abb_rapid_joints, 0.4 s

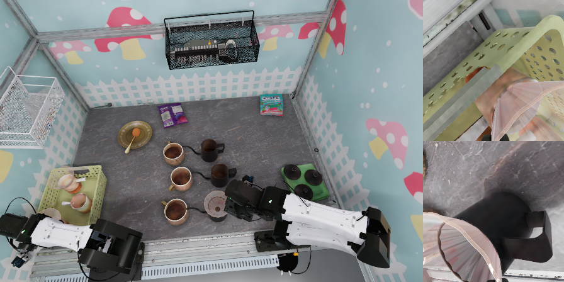R joints 60 49 33 -44 0 84, 108 -116 105, 24 43 -87, -34 -80 -49, 5. L joints 74 51 34 -46 9 -72, 86 506 105, 27 39 -88, 52 71 47, 7. Camera -137 -48 933, 55 -3 -84, -8 -100 -2
T_ROB_R: MoveAbsJ [60.3,49.2,33.0,-44.4,0.1,84.2], vmax, fine, tool0;
T_ROB_R: g_MoveTo 4.9;
T_ROB_L: MoveAbsJ [73.6,51.4,34.5,-46.0,9.0,-72.4], vmax, fine, tool0;
T_ROB_L: g_MoveTo 6.8;

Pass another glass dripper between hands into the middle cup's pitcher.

T_ROB_R: MoveAbsJ [59.8,48.9,32.9,-43.9,-0.2,83.9], vmax, fine, tool0;
T_ROB_R: g_MoveTo 23.7;
T_ROB_L: MoveAbsJ [73.9,51.6,34.5,-46.8,9.4,-72.3], vmax, fine, tool0;
T_ROB_L: g_MoveTo 0.0;
